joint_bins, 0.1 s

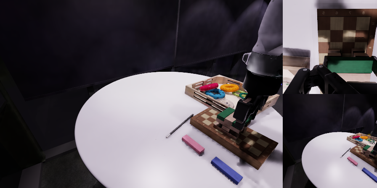R joints 21 -7 -3 -150 -3 141 17, 407 128 85, -1 0 -100, -9 100 0, 74. Camera 257 557 387, 78 -38 -49, -46 -89 -4

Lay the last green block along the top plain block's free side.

128 128 128 128 128 128 128 151
